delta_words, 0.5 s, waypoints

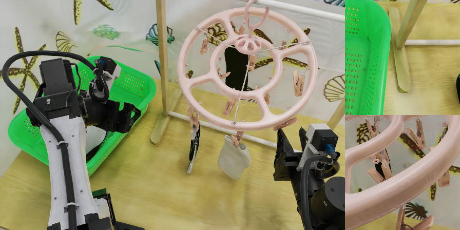R 253 537 390, -5 -5 100, 100 4 5, 41. L -115 578 491, 47 62 62, 87 -20 -46, 90. Camera 780, 1 77 63, 100 -1 0

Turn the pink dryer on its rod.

R right 9 down 7 away 40 tipaway 1 cw 3 tipright 2 open 10 L left 76 down 31 away 35 tipnear 21 ccw 8 tipleft 14 open 1
